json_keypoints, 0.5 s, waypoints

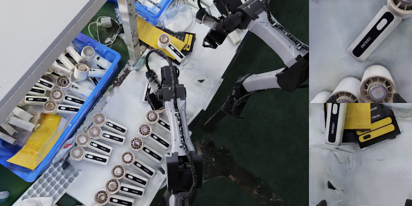R 248 -362 195, 36 -1 -93, -1 -100 1, 79. L 308 -34 120, 38 -2 -92, -43 -89 -16, 59. Camera 151 219 1015, 16 -25 -95, -84 -54 0
{"right": {"points": [205.3, -360.3, 307.1, 248.7, -312.5, 194.6, 247.4, -411.2, 195.5]}, "left": {"points": [261.6, -30.7, 230.5, 290.6, -68.9, 113.6, 324.7, 1.5, 125.9]}}

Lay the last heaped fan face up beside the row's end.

{"right": {"points": [206.6, -360.1, 304.4, 249.3, -310.6, 192.3, 248.8, -409.2, 192.0]}, "left": {"points": [351.2, -26.8, 199.0, 328.5, -79.3, 86.1, 404.0, -52.4, 86.9]}}
